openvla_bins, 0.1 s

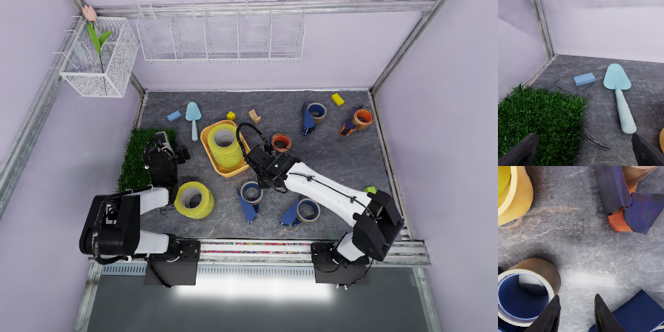R 80 51 790, 2 14 99, 99 -12 0, 32. L -314 -87 850, -21 -74 64, 97 -21 9, 92. Camera 851, -3 -38 -93

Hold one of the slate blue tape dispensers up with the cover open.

124 130 127 125 127 128 88 128 128 128 128 128 128 255
